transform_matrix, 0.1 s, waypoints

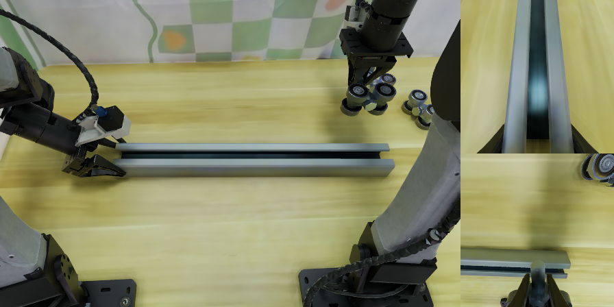R 329 -265 137, -3 0 -100, 1 -100 0, 18. L 252 177 26, -3 -71 -70, -100 3 1, 55. Camera -87 -3 554, 54 -4 -84, -5 -100 2
right matrix: 0.999 0.008 -0.034 0.329 0.008 -1.000 0.002 -0.265 -0.034 -0.002 -0.999 0.137; gripper: 0.018
left matrix: -0.018 -0.999 -0.031 0.252 -0.703 0.035 -0.710 0.177 0.711 0.009 -0.703 0.026; gripper: 0.055

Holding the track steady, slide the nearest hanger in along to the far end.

right matrix: 1.000 0.019 -0.001 0.328 0.019 -1.000 0.003 -0.265 -0.001 -0.003 -1.000 0.151; gripper: 0.015
left matrix: -0.022 -1.000 -0.022 0.251 -0.701 0.031 -0.712 0.177 0.713 0.000 -0.702 0.026; gripper: 0.013
